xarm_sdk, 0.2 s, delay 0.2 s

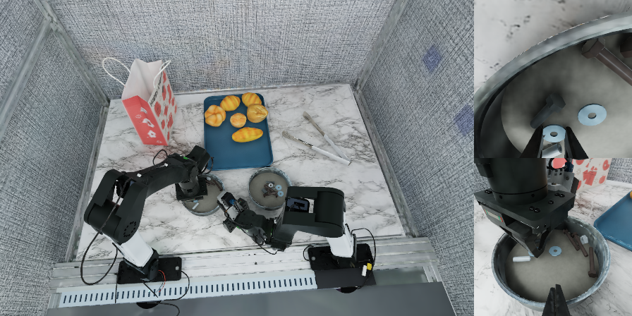R 192 71 51, 67 68 -29, 71 -71 -3, 0. L 235 163 16, 0 0 -100, 15 -99 0, 20. Camera -142 14 935, 50 -1 -87, -6 -100 -2
right.set_servo_cartesian([192.5, 71.5, 50.7, -174.1, -73.1, 39.5])
right.set_gripper_position(0)
left.set_servo_cartesian([234.6, 163.1, 15.7, -179.8, 0.2, 8.8])
left.set_gripper_position(184)

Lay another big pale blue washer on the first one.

right.set_servo_cartesian([190.5, 63.9, 36.3, -179.9, -70.0, 45.0])
left.set_servo_cartesian([233.1, 160.4, 32.1, -179.4, 1.0, 8.8])
left.set_gripper_position(126)
